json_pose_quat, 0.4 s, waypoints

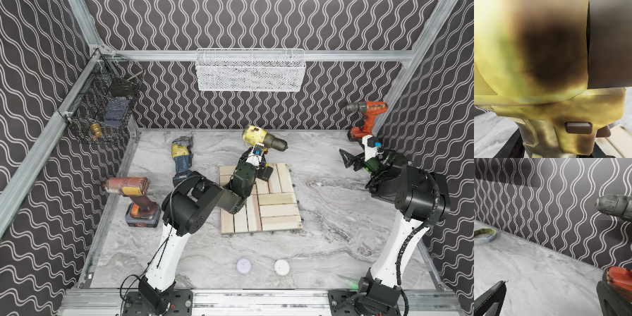R 530 -379 130, 90 44 -5, 44 -89 9, 89. L 490 0 138, 96 -29 -6, -29 -94 -17, 47. Camera -134 75 876, 63 0 -78, 0 -100 0
{"right": {"position": [0.530, -0.379, 0.130], "rotation": [0.127, -0.699, -0.195, -0.677], "gripper": 0.089}, "left": {"position": [0.490, 0.000, 0.138], "rotation": [0.040, 0.710, -0.168, 0.683], "gripper": 0.047}}

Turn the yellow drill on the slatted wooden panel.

{"right": {"position": [0.524, -0.368, 0.149], "rotation": [0.127, -0.677, -0.219, -0.691], "gripper": 0.090}, "left": {"position": [0.481, -0.005, 0.178], "rotation": [0.063, 0.674, -0.194, 0.710], "gripper": 0.002}}
